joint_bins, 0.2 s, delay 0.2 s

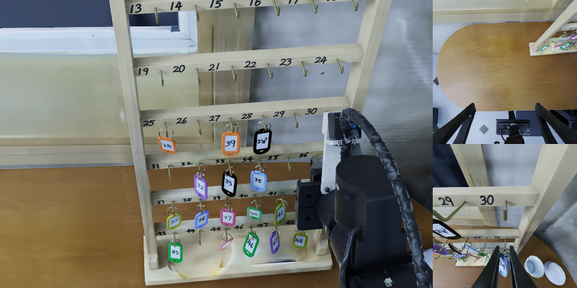R joints 14 87 73 -8 7 3, 474 -137 302, 92 9 -37, 10 -100 -1, 17. L joints 14 77 99 -84 6 12, 272 278 321, 48 1 -88, 1 -100 -1, 93. Camera -4 4 949, 62 -1 -78, 0 -100 1

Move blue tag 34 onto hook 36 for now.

128 131 129 127 128 128 36 128 128 128 128 128 128 255
